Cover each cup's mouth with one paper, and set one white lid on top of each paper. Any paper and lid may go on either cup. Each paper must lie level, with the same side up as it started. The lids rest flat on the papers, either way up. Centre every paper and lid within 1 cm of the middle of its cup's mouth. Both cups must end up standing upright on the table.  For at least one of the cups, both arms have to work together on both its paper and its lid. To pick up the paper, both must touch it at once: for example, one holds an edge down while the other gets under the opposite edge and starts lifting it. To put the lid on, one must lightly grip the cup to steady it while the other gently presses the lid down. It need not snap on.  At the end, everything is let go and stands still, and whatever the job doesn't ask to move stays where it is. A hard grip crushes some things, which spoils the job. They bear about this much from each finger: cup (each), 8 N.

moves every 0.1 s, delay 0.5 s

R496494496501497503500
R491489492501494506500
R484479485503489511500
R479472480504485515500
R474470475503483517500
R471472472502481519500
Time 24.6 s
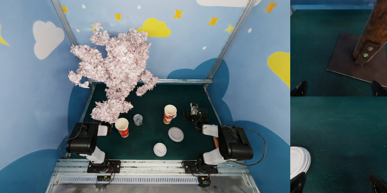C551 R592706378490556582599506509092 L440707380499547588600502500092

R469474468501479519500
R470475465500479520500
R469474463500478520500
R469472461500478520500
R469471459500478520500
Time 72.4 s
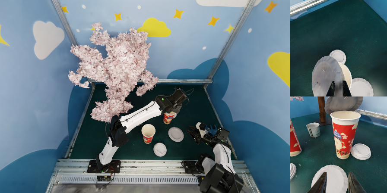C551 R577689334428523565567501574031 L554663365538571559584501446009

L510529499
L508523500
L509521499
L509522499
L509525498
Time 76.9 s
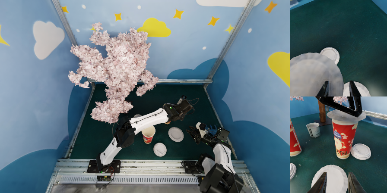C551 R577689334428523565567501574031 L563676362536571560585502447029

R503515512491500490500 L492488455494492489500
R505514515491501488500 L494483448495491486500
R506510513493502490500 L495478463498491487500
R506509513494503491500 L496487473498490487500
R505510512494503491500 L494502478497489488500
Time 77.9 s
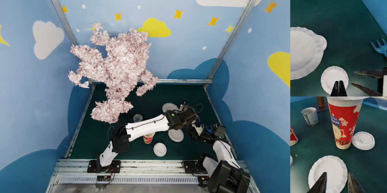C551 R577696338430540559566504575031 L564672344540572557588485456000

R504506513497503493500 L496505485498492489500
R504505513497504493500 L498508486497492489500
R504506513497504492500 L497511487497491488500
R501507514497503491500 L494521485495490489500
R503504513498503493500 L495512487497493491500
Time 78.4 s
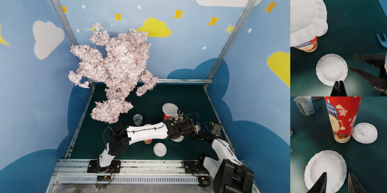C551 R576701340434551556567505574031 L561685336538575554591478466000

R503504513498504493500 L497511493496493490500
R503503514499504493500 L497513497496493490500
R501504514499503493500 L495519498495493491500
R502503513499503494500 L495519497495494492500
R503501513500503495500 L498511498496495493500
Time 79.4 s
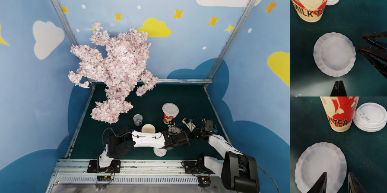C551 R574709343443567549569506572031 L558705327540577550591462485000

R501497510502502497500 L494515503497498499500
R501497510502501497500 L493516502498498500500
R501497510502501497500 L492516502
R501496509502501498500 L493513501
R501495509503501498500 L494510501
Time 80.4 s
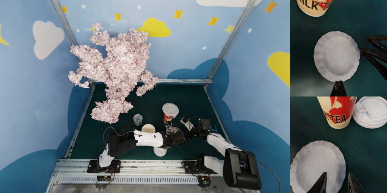C551 R573712344448571547571505571031 L557711329543576548589456492000

hold
hold
R499508501 L502506502
R499515502 L503512504
R499519501 L504516506
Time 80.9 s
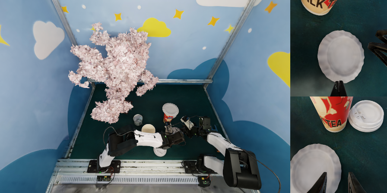C551 R574710346449570549571503570031 L556713329542577548590456493000

R499520499 L504516506
R499516497 L504512504
R499514497 L504508502
R499512497 L504507500
R499514495 L503509499
R500512495 L501509499
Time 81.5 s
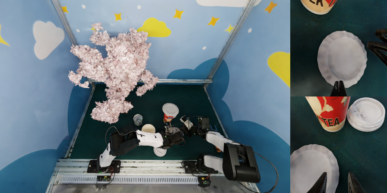C551 R574714348449570549571503570031 L556716331541577549590456493000

R500511494 L500509499
R500511494 L501508499
R500510493 L501506499
R499509492 L500506499
R500507492 L499506498
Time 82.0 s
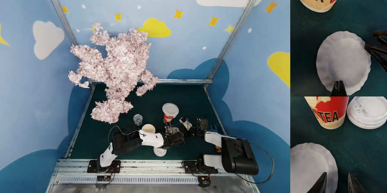C551 R573717349449570550571502570031 L557719332541577549589456494000

R499508491 L498506498
R499508490 L498506498
R500508490 L498506498
R500507491497500500477 L498506498
R499507491496500500477 L498505498
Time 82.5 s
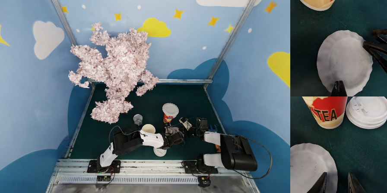C551 R573719349449569551571501570031 L558720332542576549589455494000

R502506493497501499489 L498505498
R503507494497501498500 L497505498
R503506494497501499500 L497505498
R503506495497501499500 L497505498
R502505495497501499500 L497505498
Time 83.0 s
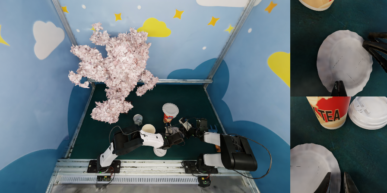C551 R573719349447568551570502571014 L558720332543576549589454493000

R501505495497501499500 L497505498
R501505496497501499500 L497505499
R502505496497501499500 L497505499
R502504496 L497505498
R502504496 L497504498
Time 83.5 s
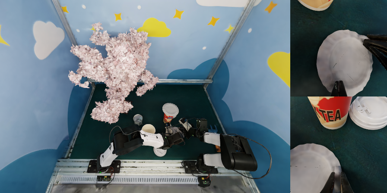C551 R572719348447568551570501571009 L558720332543576549589455493000

R501504496 L498504499
R501504496 L498504499
R501504496 L498503499
R502504497 L498503499
R501504497 L498504499
R501504497 L498503499
R501504497 L498503499
R501504497 L498503499
R501504497 L498503499
R501504497 L499503499
R500498496 L499503499
R498492495 L499503499
R498486494 L498499499
R495481496 L498496499
R491476499501498503500 L496483497
R488472502503496504500 L494470495
R486468505505495506500 L484467485
R484464509507495507500 L477463477
R485465515510495507500 L485460481501498494500
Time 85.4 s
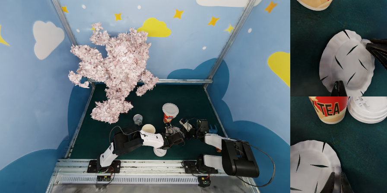C551 R574719346452572550573501568009 L558720332543576549589454492000

R486464523513495507500 L495455485502498490500
R488464528515496507500 L501455492504496488500
R488464530517496507500 L505458497504496487500
R488464531518496507500 L510459501505496487500
R487464532518495507500 L515459506505496486500
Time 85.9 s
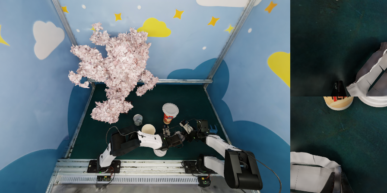C551 R574718339455579542574507567009 L549722326535582545593465492000

R488466530517495507500 L516459508505496487500
R489473524515496506500 L515459508505496487500
R491482516511497505500 L516459508505496487500
R494489510508498504500 L516461507505497487500
R497494507505499502500 L514469506504498490500
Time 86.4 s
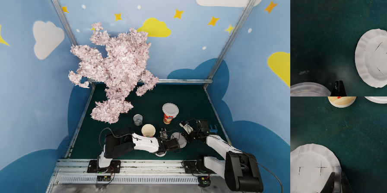C551 R574717338455579541574508566009 L544721321533584543594466492000

R498487500 L510476497505501494540
R499480492 L504484487505504499540
R496469487 L495488477506507503540
R493464483 L488491472506508506540
R492468480495500499500 L481495473507508509540
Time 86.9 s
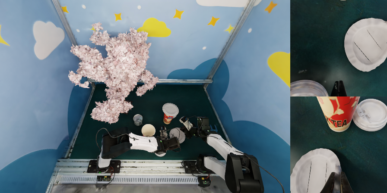C551 R571709345449571549572503570009 L546714322538580547592461494000

R493473478492501498500 L475503475507508511526
R493475478491502497500 L471508476507508512510
R492475479491502496500 L470510477507507512500
R492473480492503496500 L471509478507507511500
R494473482493504496500 L473508480507507510500
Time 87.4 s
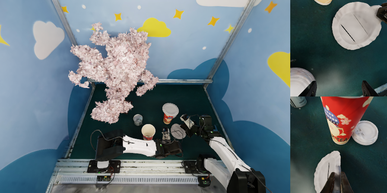C551 R568696344447565554570498572009 L549705315545574550589456486073

R495474483493504496500 L472508482506507510500
R494473485494504495500 L473509484506507509500
R493472485494504495500 L473510485506507509500
R493471487495504495500 L474511486506507509500
R493474488495504495500 L476511488506507510500
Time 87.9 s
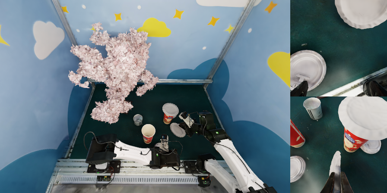C551 R561680338443566550566500575009 L542703304545573551589463474091

R492476489495504495500 L477511490506506509500
R491477489495504495500 L477511492507506509500
R490477489496505495500 L477512494507506510500
R488476490497505496500 L479511495506507510500
R488477490497505496500 L480511496506507509500
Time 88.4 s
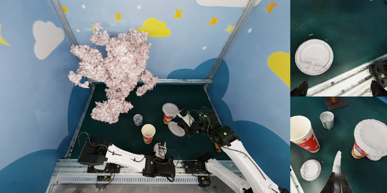C551 R553663331441565547562500578009 L536703296547572551588468465091

R486478492498506496500 L480511497506507509500
R484479492498506496500 L481512497506507509500
R482480493499506496500 L483511498506507509500
R479484494499507496500 L483512499506507510500
R477486494500508497500 L484512499506507510500
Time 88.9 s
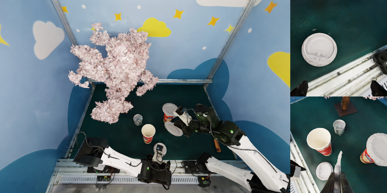C551 R544650324437566541557503582009 L531703291547571552586474457091

R475488494500508497500 L484512499506507510500
R486494501501509497500 L485512501505505509500
R484498502502509497500 L485512501506506508500
R481498499503509498500 L485512502506506509500
R470496494503508499500 L485512501506507509500
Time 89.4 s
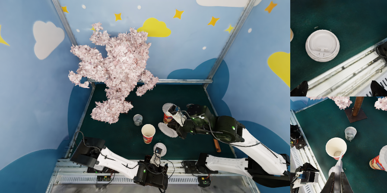C551 R532639316435567536553507584009 L528704289548571551584479450091

R477498500503508499500 L489510501505505508500
R477503504503510499500 L489510502505506507500
R474505504504511500500 L488511502505506508500
R464506500504511501500 L487512502505507508500
R469506503504510501500 L489511501505506507500
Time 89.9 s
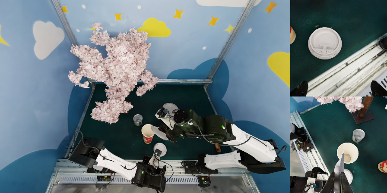C551 R519637311436569534553508584009 L525705287548571551581485444091

R475513513505512501500 L489511501505506507500
R481517520506513501500 L490511501505506507500
R483520522506512500500 L490511502505506507500
R484526520506511497500 L490510502505505507500
R488522518506510497500 L491509502504504506500
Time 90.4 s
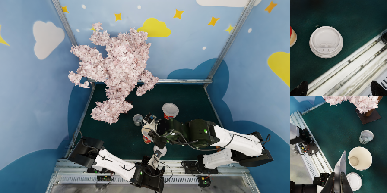C551 R507641306439571535556508582009 L524706287549571551579490439091

R493518519506509498500 L492509502504504506500
R498515520506509498500 L491509502503504506500
R500514520505508498500 L491509502503504506500
R500514519505508497500 L491509502503503506500
R501514519505508496500 L493508502503503505500
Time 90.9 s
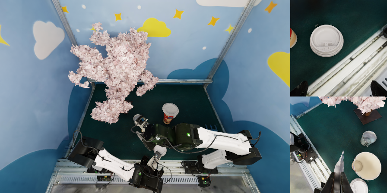C551 R499648308442571540563507578009 L523707287549571551576494435091

R502515519506508496500 L495506501502502503500
R503515519506507496500 L496505501501502503500
R503515520506507496500 L498503500
R503511518505507496500
R503508516505506497500
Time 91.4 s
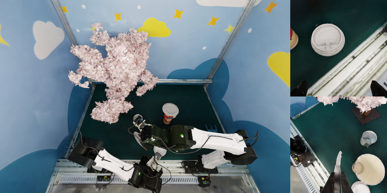C551 R497651309443570542565507576009 L522708287548571551574498433091

R504507515505506496500
R504506514505506497500
R505506514505506497500
R505506514505506497500
R504506512505505497500
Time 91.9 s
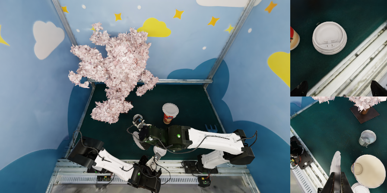C551 R496654311445571544567506574009 L520710287547571551572502431091

R503505509503503497500
R502503505502502498500
R501501502
hold
hold
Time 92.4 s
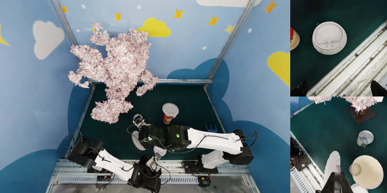C551 R497655313447570547569503572008 L520709287547571551572502431091

hold
hold
hold
hold
hold
